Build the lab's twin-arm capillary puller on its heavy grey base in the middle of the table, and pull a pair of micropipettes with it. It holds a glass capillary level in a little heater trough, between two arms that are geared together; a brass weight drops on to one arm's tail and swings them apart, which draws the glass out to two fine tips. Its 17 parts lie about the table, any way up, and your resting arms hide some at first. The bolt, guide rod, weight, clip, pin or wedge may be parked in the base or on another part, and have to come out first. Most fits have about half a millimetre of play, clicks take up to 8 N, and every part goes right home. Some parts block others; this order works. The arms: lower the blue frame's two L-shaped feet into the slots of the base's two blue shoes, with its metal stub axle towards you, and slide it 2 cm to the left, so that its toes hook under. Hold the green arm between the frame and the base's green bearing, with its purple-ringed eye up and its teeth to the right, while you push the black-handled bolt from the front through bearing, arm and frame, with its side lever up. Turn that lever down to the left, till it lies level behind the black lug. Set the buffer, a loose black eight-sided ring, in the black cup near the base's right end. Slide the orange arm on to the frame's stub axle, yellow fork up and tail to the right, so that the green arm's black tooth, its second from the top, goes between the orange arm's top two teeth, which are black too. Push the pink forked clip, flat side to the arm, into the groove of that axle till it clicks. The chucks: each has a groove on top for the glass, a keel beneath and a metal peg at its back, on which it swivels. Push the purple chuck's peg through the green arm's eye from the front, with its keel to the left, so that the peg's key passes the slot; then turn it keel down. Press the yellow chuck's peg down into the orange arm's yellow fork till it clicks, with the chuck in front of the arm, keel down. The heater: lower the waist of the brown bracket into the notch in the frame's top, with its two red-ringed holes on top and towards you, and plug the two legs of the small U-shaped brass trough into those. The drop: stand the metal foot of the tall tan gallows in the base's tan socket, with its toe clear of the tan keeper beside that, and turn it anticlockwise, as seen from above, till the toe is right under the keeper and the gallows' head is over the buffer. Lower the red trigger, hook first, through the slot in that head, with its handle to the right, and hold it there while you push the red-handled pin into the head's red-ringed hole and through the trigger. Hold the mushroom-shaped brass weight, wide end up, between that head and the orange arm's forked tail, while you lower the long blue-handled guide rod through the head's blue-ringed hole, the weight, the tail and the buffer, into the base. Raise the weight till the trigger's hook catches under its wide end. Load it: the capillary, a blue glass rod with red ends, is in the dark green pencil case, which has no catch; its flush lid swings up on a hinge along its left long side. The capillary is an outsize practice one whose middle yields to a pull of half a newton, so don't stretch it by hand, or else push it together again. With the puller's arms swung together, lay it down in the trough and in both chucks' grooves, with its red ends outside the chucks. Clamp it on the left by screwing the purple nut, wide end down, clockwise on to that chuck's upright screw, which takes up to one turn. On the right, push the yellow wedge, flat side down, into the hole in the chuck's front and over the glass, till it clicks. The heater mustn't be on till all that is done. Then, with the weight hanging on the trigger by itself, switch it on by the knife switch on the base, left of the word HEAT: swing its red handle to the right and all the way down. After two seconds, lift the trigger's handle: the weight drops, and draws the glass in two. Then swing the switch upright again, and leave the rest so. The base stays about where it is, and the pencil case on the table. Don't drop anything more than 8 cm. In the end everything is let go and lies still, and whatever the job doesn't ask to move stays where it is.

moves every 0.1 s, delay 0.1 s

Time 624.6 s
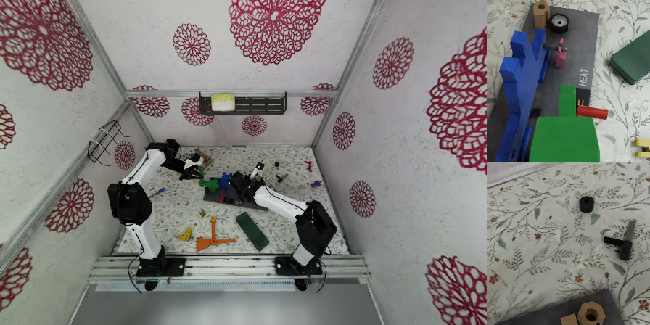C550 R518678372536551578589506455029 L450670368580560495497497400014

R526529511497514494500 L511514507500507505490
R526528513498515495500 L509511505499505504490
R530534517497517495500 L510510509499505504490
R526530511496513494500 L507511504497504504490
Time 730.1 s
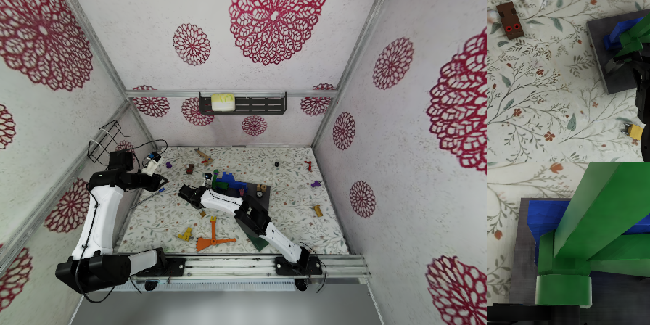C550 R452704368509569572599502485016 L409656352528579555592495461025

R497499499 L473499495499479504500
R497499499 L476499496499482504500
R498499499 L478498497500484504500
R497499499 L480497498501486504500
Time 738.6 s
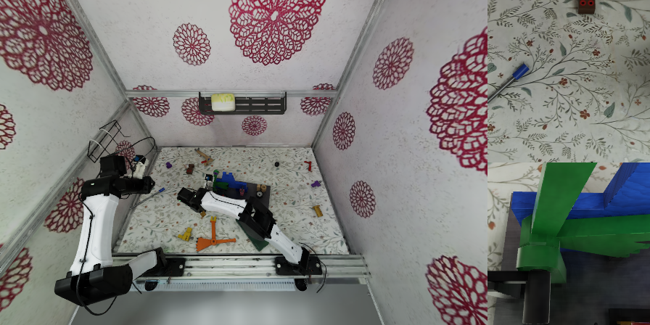C550 R457697361511569572599500485027 L396656347503581558600501494025

R534487492502501500517
R542493491502501499509
R542493493
R539494494504500502500
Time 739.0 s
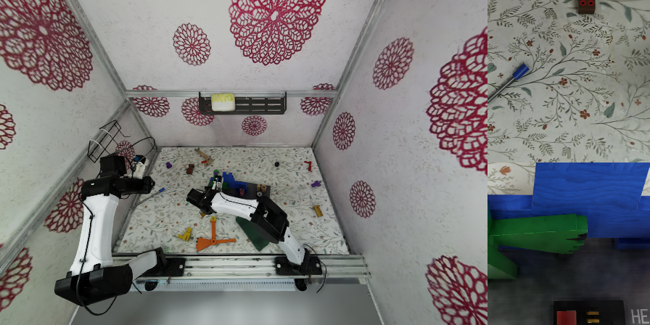C550 R470695357513569571599499483043 L396656347503581558600501494025

R537498494505499502500
R522498497504499501500
R518501498504499501500
R514502500504499501500
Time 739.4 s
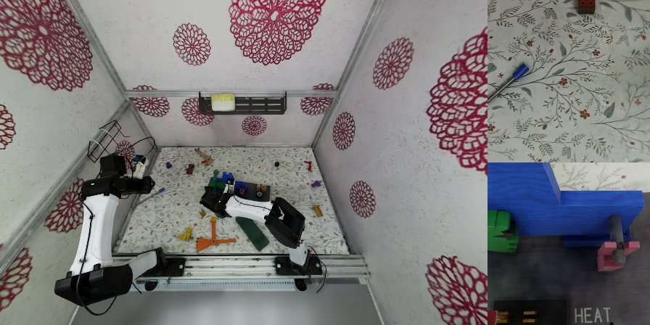C550 R482696355512568572598501482043 L396656347503581558600501494025

R520506497504499500500
R518503498504500500500
R512499500504500501500
R509498501504499501500
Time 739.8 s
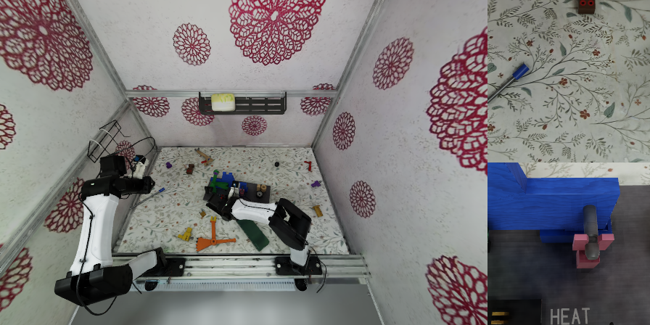C550 R488700354513568572598500482043 L396656347503581558600501494025

R508498501504499500500
R509499500503499499500
R507498500503500499500
R508498499
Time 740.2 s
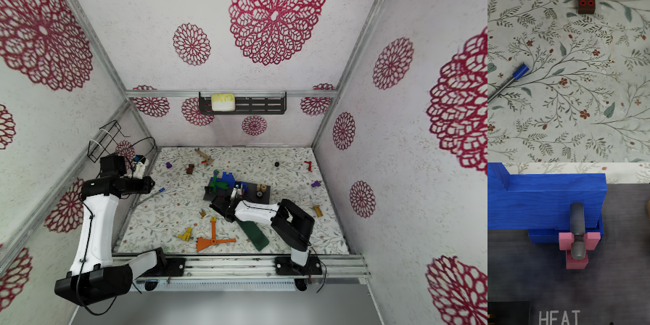C550 R490701354512567573598501482043 L396656347503581558600501494025

R509499499
R507497499
R505495500
R502494501
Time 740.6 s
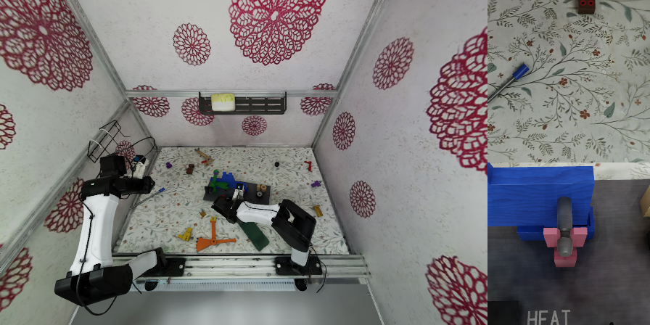C550 R492703353512567573598501482043 L396656347503581558600501494025

R502494500
R503494500
R503495500
R503495500
R503495500
R503495500
R504495500
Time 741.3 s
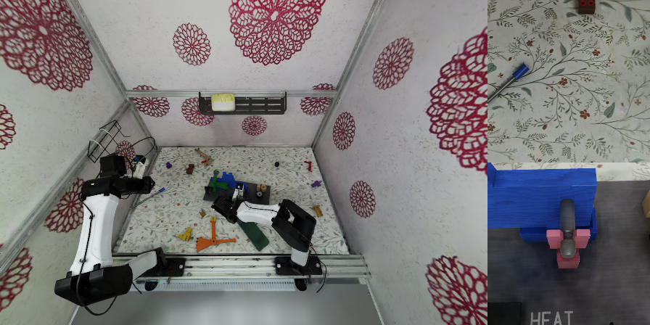C550 R492703354512567573598502482043 L396656347503581558600501494025

R503495500
R502496499
R502498499
R501499499
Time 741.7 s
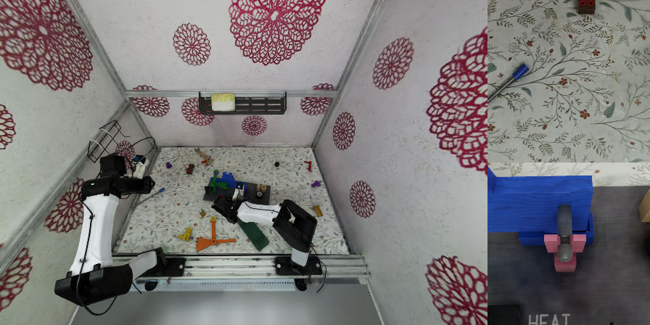C550 R492702354512566574598502482043 L396656347503581558600501494025

hold
hold
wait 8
R502508508501499500500
R503516517
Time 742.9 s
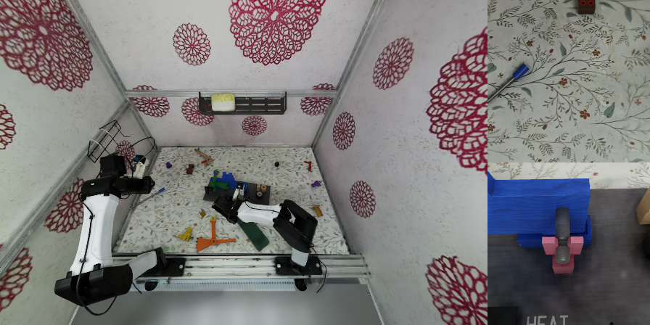C550 R493702354513565575598501482043 L396656347503581558600501494025

R503521523502500501500
R500522527
R496520519
R496520515
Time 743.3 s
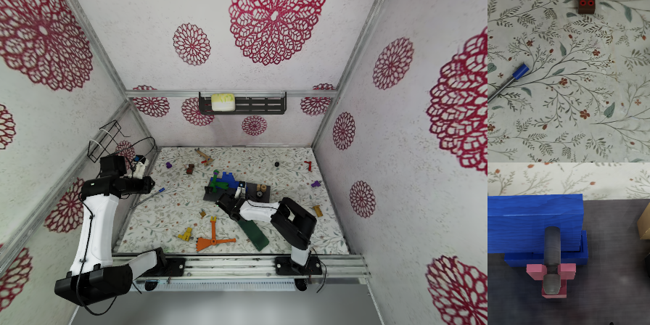C550 R495705359513564576598502481043 L396656347503581558600501494025

R496518514
R498519513
R498521512
R497520509
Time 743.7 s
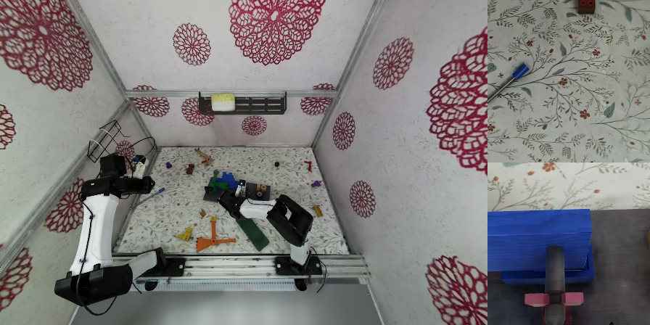C550 R495707364513562577598502481043 L396656347503581558600501494025

R496519509498498501500
R496518507498498501500
R497518506497498501500
R497519507497498501500
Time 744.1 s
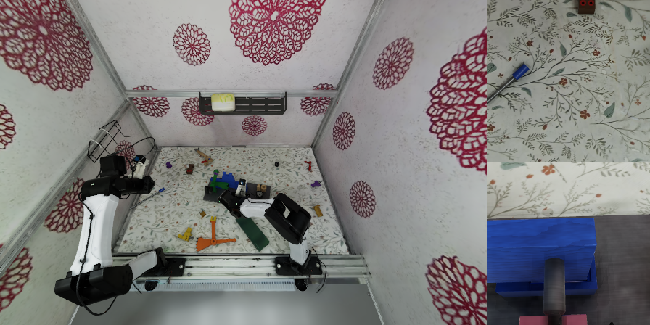C550 R495709366513561578598502481043 L396656347503581558600501494025

R497519506497498501500
R497518504496498501500
R496517502496498501500
R496515501496499502500
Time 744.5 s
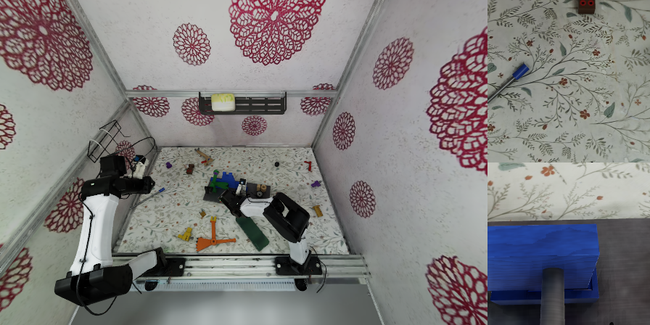C550 R496710367513561578598502482043 L396656347503581558600501494025

R496515501496499502500
R496515501496499501500
R496515501497499501500
R496514501497499501500
R496514501497499502500
R496513501497499502500
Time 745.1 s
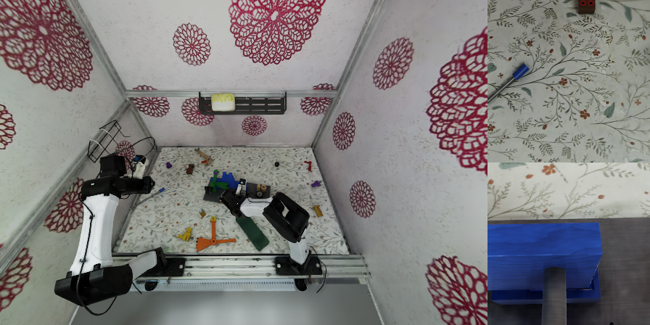C550 R496710367513561578598502482043 L396656347503581558600501494025

R496514501497499501500
R497514500496499501500
R497514500496499501500
R497514500496499501500
R497514500496499501500
R497514500496499501500
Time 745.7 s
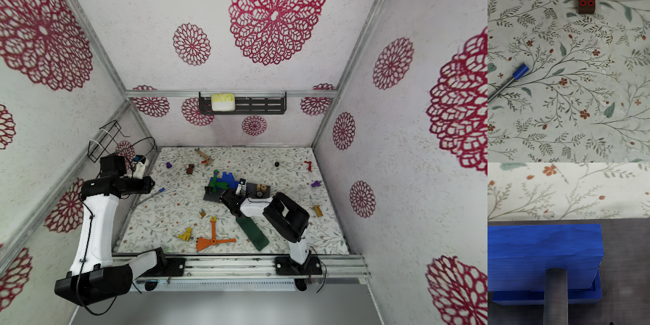C550 R495711367513561578598502482043 L396656347503581558600501494025

R497512501497499501500
R497507501
R497501502
R497499502
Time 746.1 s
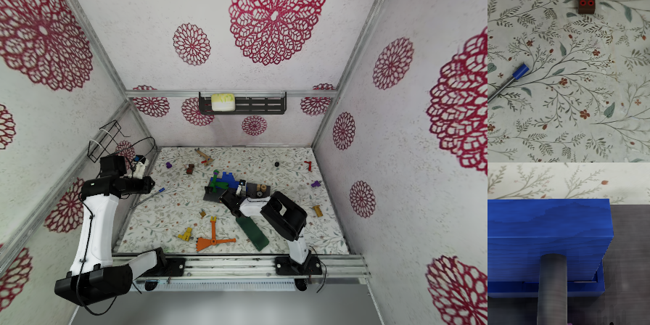C550 R495714367513564576599501483043 L396656347503581558600501494025

R497499502
R498499502
R498499501
R498499501
R498499501
R498499502
R497499502
R497499502
R498499502
R497499502
R497499502
R497499502
R497499502
R497499502
R497498502
R497497502
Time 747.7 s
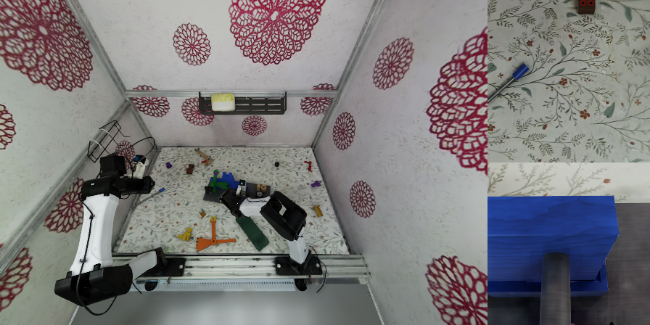C550 R495714367512564576599501483043 L396656347503581558600501494025

R498497502
R498497502
R498497501
R498497501
R498498501
R498498501
R498497502
R498498501
R498498501
R498498501
R498498501
R498498501
R498498501
R499498501
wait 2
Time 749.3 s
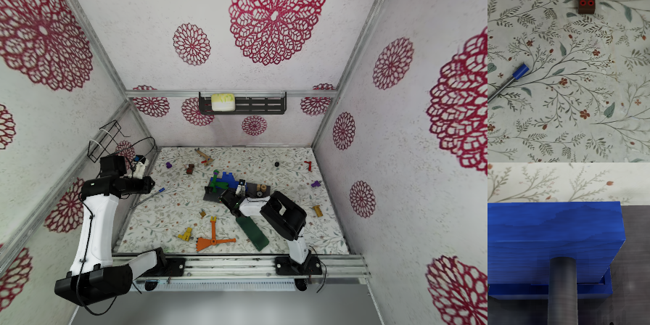C550 R495714368512564576599502483043 L396656347503581558600501494025

hold
R500499500500500500460
R500499500500500500460
R500499500500500500479
R500499500500500500485
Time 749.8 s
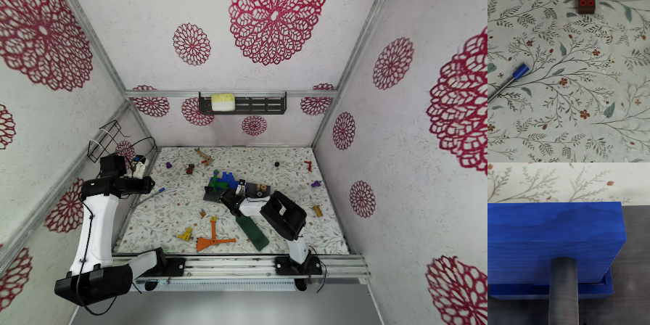C550 R495714368512564576599502483016 L396656347503581558600501494025

R500499500500500500485
R500499500500500500485
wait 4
R499499500500500505490
R497498501501499509490
R496498500501499514490
R494498500501498518490
R494497500501498520490
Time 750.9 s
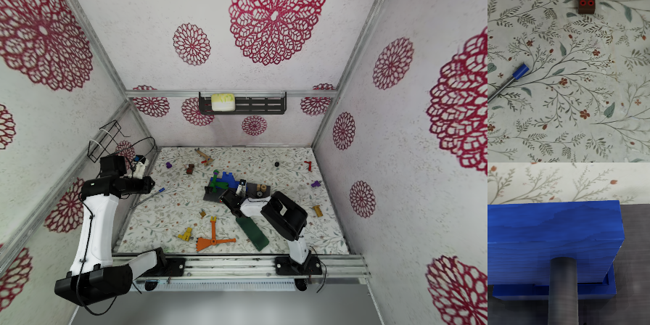C550 R494714368508564577598508483016 L396656347503581558600501494025

R494497500502498520490
R494496500502498520490
R494496500502499520490
R494495500502499520490
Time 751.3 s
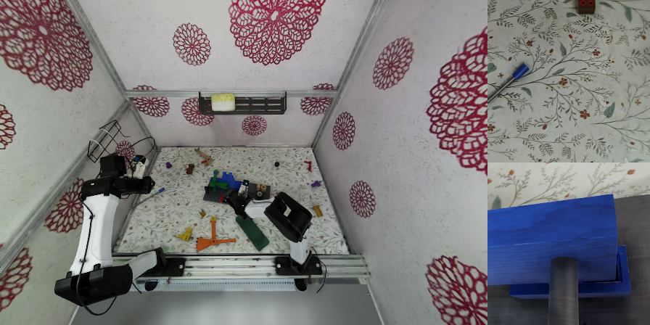C550 R492713368494563577595527485016 L396656347503581558600501494025

R494495500502499521490
R494495500502499521490
R495494500502498521490
R495494500502498520490
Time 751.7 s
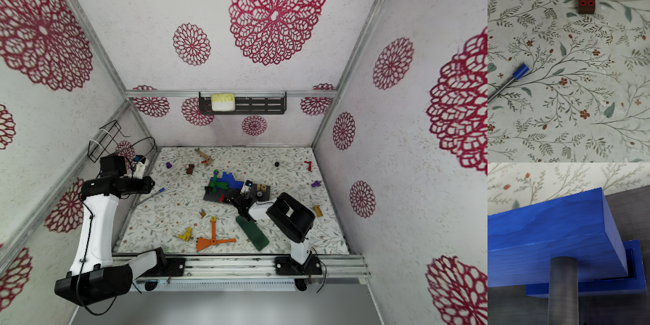C550 R491713368484560578590542486016 L396656347503581558600501494025

R495494500502498520490
R496494499502499520490
R496493499502499521490
R497493499503499521490
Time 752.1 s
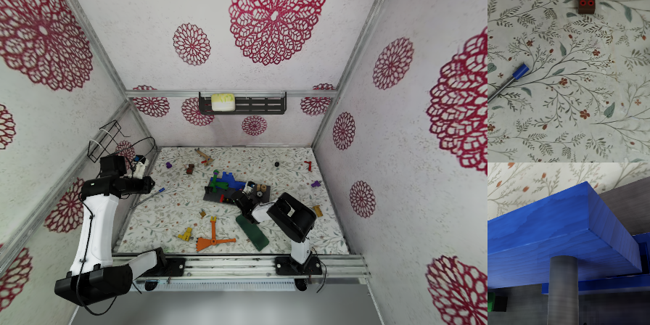C550 R489711368472555579580559488016 L396656347503581558600501494025

R497493499503500520490
R497493500503500520490
R497494500503500519490
R497495499502499517490
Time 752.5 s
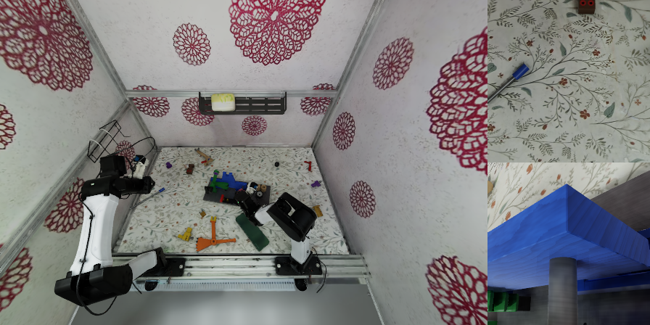C550 R488710368464549580570571488016 L396656347503581558600501494025

R497495499502499515490
R499497499502499511490
R499498499502499507490
R500499498501499505490
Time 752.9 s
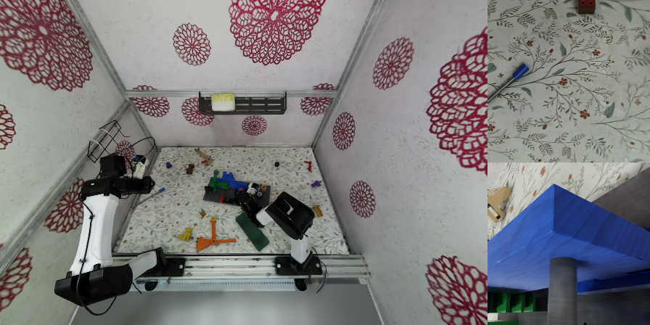C550 R488709368459543580561579489016 L396656347503581558600501494025

R501499498501499503490
hold
hold
R501500498
hold
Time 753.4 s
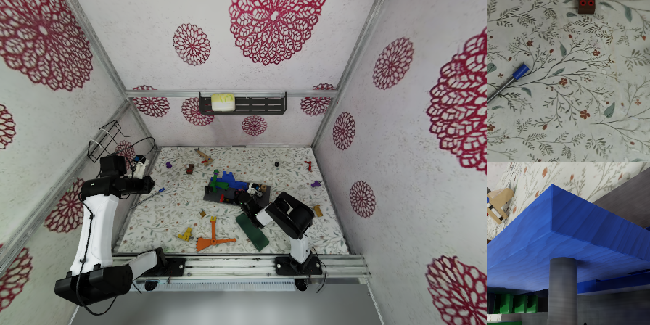C550 R488709368458542580559580489016 L396656347503581558600501494025

hold
hold
hold
hold
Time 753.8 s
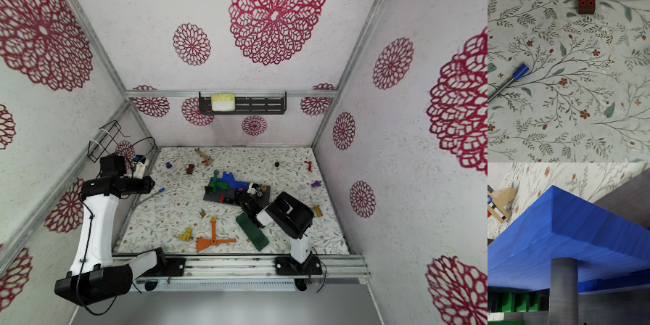C550 R488708368457541580558580490016 L396656347503581558600501494025

hold
R499502498499499500490
R497504496498498499490
R495506495498497499490
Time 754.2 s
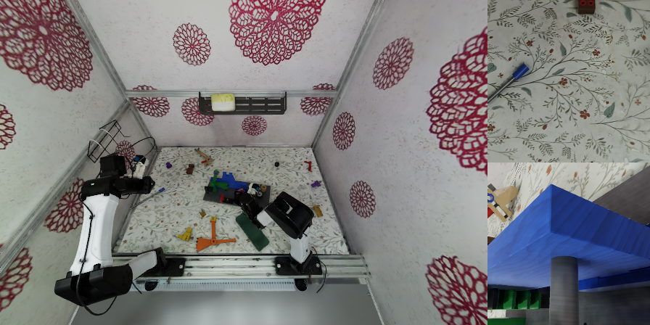C550 R488708368456541580558581490016 L396656347503581558600501494025

R493508493497496499490
R493510492496496498490
R492511491496495498490
R492513490495495498490
R491514489495494498490
